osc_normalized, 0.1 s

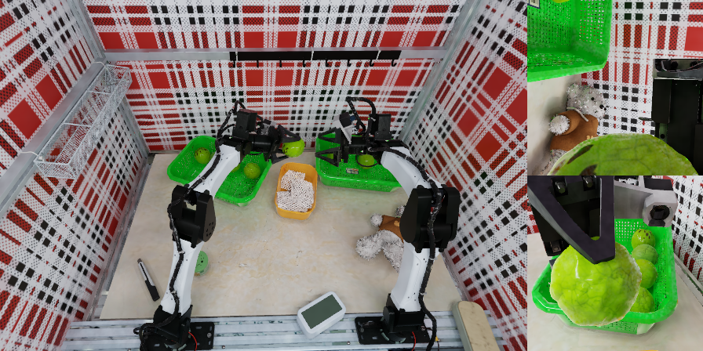R 491 -137 278, 25 95 -19, 96 -27 -6, 92. L 505 -45 261, 16 -95 -28, 3 -28 96, 70. Camera -157 71 883, 65 -2 -76, -3 -100 0

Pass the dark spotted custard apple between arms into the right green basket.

[0.013, 0.096, -0.021, 0.000, 0.000, -0.009, -1.00, 0.000, 0.000, 0.000, 0.000, 0.000, 0.000, 0.36]
